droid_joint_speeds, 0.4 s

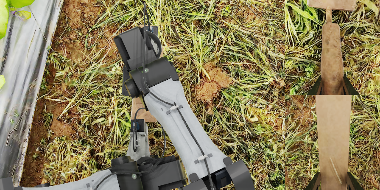R joints 32 96 70 -51 6 27, 305 -9 90, 24 4 -97, 7 -100 -2, 44. L joints -69 78 38 -40 -12 -76, 120 -26 30, 26 -8 -96, 14 -98 12, 32. Camera 61 -30 1044, 22 3 -98, 12 -99 0

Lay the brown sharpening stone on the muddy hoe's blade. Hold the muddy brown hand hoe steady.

[0.02, 0.07, -0.16, 0.24, 0.02, 0.03, 1.00, 0.00, 0.00, 0.00, 0.00, 0.00, 0.00, 0.81]
